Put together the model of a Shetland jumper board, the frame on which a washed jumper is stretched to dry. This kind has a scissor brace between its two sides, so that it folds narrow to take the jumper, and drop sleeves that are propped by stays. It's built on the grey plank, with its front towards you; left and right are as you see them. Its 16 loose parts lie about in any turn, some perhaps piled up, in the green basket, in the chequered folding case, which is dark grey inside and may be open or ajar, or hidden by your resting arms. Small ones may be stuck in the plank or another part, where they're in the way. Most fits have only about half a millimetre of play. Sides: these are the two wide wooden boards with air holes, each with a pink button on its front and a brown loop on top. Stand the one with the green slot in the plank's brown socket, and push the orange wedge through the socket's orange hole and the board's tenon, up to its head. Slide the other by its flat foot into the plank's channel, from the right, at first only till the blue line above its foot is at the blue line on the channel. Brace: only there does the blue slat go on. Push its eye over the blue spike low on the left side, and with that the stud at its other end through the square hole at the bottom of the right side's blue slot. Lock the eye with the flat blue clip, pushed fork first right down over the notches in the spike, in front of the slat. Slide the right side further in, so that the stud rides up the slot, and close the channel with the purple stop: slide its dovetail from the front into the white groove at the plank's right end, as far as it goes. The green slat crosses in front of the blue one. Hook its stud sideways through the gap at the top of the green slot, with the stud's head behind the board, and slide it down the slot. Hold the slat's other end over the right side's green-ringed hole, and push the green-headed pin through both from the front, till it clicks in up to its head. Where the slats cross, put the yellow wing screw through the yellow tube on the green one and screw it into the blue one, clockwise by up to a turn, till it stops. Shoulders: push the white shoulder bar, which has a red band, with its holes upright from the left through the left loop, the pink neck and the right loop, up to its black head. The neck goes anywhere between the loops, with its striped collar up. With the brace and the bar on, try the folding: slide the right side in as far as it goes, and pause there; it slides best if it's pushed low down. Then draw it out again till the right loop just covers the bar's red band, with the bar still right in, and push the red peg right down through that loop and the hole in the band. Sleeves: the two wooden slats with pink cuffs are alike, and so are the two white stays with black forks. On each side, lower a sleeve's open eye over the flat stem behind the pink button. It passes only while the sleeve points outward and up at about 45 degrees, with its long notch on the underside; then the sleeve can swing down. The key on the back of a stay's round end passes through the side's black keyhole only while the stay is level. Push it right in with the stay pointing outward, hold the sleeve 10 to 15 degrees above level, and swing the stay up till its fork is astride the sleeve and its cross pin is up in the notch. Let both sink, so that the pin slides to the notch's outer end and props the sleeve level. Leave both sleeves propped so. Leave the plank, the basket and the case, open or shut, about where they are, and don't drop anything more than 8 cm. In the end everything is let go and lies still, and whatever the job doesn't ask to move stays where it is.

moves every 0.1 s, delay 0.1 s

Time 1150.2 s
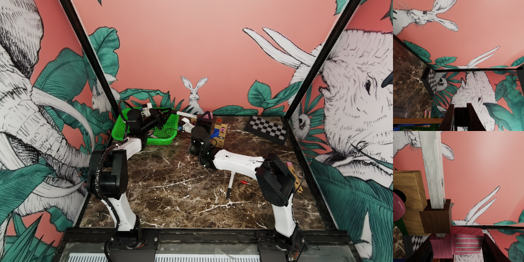C550 R514646395527498596503400497056 L469649407573501569503400498015

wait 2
L502500499
L503500499
L505500498
L506500498
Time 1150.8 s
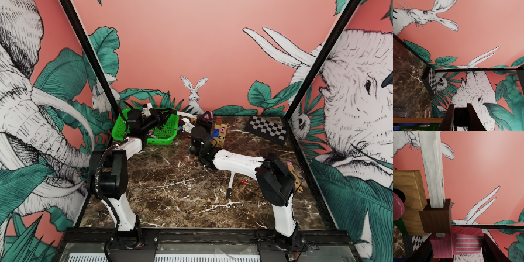C550 R515646395528498596503400497056 L470649407573501569503400499015

L507500498
L507500498
L508500497
L508500497
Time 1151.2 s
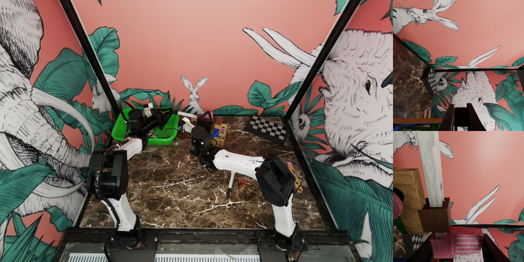C550 R515646395528498596503400497056 L471649407573501569503400499015

L508501497
L506501497
L502500498
hold
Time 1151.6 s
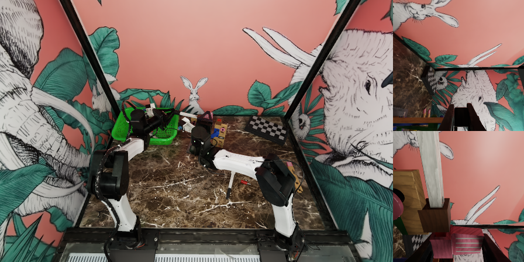C550 R515646395528498596503400497056 L473649406573501568503400499015

hold
hold
R500501499500500499517
R500501499500500499517
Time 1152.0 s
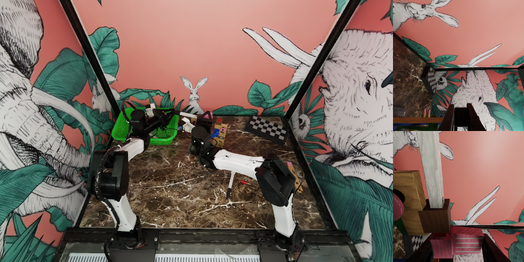C550 R514646395527498596503400497059 L474649406573501568503400499015

R501501499500500499511
hold
hold
hold
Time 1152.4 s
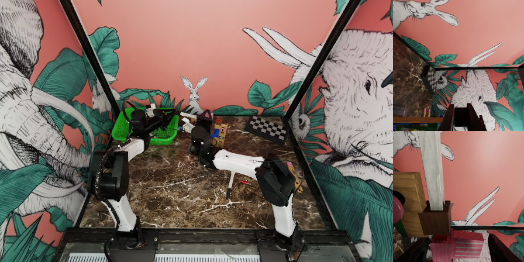C550 R514646395527498596502400497073 L474649406573501568503400499015

R500501496
R499500492500501502500
R497499485 L498500501
R495498479
